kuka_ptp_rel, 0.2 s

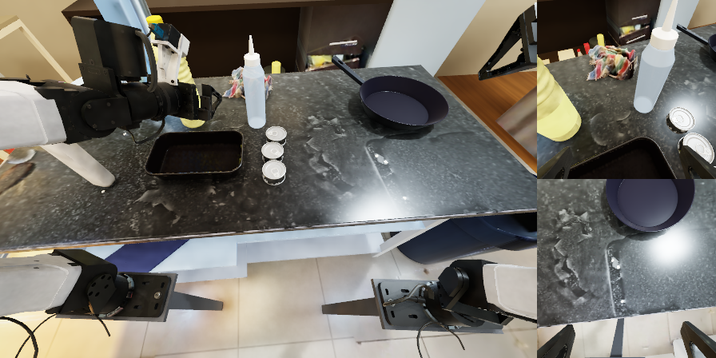R joints -13 78 98 -84 -7 -12, 279 -356 305, 47 1 -88, 0 -100 -1, 95. L joints -19 74 45 2 2 -2, 385 174 195, 83 -31 -46, -33 -94 3, 95. Camera -21 2 459, 56 3 -83, 3 -100 -1

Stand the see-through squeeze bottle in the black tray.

L: PTP_REL {A1 -1.80, A2 5.83, A3 -1.87, A4 11.35, A5 -0.17, A6 0.35}
